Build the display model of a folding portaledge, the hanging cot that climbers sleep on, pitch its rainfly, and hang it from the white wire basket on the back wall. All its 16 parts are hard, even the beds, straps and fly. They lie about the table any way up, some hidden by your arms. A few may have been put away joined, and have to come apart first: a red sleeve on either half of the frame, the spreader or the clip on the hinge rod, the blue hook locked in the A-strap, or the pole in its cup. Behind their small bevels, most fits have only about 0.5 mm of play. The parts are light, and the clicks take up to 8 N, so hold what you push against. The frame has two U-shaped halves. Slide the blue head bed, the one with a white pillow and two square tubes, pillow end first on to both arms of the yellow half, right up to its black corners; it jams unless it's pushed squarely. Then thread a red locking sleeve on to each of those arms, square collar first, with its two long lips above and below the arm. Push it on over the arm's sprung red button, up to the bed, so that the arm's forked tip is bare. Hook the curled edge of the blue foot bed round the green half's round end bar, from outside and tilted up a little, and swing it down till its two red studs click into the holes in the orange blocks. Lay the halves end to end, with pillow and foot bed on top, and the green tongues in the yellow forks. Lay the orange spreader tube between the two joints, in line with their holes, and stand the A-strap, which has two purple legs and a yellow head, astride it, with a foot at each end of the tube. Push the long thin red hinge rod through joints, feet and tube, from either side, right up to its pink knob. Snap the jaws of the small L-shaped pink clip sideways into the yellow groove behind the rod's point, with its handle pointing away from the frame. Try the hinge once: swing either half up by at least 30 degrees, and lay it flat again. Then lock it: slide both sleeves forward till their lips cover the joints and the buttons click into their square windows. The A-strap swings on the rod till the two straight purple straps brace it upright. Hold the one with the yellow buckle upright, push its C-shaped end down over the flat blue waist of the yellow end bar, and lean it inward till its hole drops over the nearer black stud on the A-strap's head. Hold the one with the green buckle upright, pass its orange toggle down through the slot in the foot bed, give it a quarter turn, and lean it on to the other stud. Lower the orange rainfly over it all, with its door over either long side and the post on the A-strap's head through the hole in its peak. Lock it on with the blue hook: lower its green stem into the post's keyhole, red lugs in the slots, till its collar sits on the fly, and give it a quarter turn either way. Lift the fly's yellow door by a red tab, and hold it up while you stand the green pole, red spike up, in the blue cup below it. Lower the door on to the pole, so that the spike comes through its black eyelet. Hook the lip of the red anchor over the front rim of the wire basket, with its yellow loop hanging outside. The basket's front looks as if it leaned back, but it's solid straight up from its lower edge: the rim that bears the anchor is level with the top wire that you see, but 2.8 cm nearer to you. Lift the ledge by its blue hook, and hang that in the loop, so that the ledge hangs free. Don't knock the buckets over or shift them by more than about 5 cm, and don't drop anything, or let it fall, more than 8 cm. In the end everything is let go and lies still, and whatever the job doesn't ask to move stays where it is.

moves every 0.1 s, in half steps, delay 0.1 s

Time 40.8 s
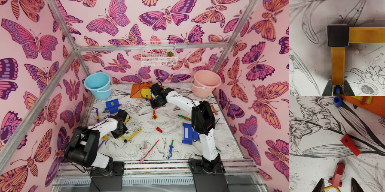C551 R516693384478594528594512532034 L451715338490599512576499565014

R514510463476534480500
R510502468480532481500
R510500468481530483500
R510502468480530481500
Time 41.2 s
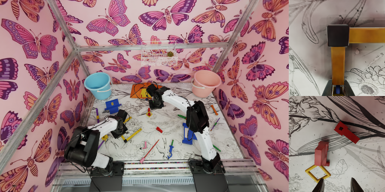C551 R516695380489598519599508514034 L451715338490599512576499565014

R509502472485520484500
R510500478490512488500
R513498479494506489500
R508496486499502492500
